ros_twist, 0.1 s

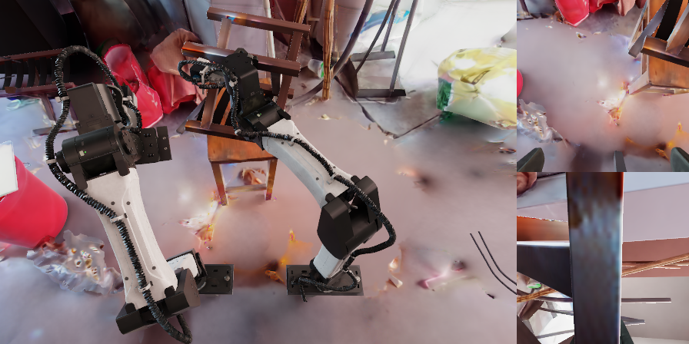R 466 50 314, 99 9 -14, 15 -11 98, 19. L 231 258 279, 56 14 -82, 17 -98 -5, 94. Camera -108 -1 821, 45 1 -89, 1 -100 0

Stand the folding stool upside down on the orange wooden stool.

right_twist: {linear: {x: 0.005, y: 0.065, z: -0.045}, angular: {x: -0.07, y: 0.02, z: 0.09}}
right_gripper: {position: 0.000}
left_twist: {linear: {x: -0.005, y: 0.006, z: 0.005}, angular: {x: -0.01, y: -0.04, z: 0.06}}
left_gripper: {position: 0.094}
